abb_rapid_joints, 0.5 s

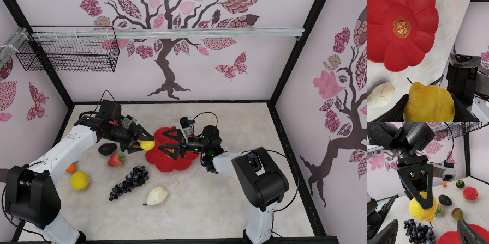R joints 25 107 50 61 -57 18, 344 11 212, 14 99 4, 96 -12 -25, 80. L joints -17 97 81 -46 45 -47, 343 74 201, 12 -77 -63, 25 -59 77, 51. Camera -124 -58 889, 64 -1 -77, -2 -100 0
T_ROB_R: MoveAbsJ [24.8,106.5,49.9,61.2,-56.8,18.0], vmax, fine, tool0;
T_ROB_R: g_MoveTo 80.2;
T_ROB_L: MoveAbsJ [-17.1,96.8,81.2,-45.7,44.9,-47.5], vmax, fine, tool0;
T_ROB_L: g_MoveTo 51.2;

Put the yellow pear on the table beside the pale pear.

T_ROB_R: MoveAbsJ [24.1,106.3,48.4,60.1,-57.7,17.5], vmax, fine, tool0;
T_ROB_R: g_MoveTo 80.5;
T_ROB_L: MoveAbsJ [-17.2,98.2,82.7,-45.9,44.9,-46.4], vmax, fine, tool0;
T_ROB_L: g_MoveTo 25.6;
